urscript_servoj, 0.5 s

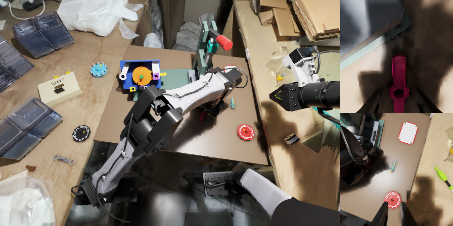R joints -37 69 74 -72 -22 -43, 242 -332 227, 51 9 -85, 18 -98 0, 19. L joints -54 139 119 -63 -2 -24, 297 -170 17, 10 -7 -99, -51 -86 1, 48. Camera 32 10 599, 41 -4 -91, -6 -100 1
servoj([-0.6530, 1.1982, 1.2878, -1.2573, -0.3796, -0.7576]) # right
rq_move(202) # right
servoj([-0.9503, 2.4248, 2.0845, -1.1046, -0.0358, -0.4183]) # left
rq_move(121) # left

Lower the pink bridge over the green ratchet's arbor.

rq_move(201) # right
servoj([-0.9502, 2.4249, 2.0845, -1.1040, -0.0358, -0.4217]) # left
rq_move(255) # left
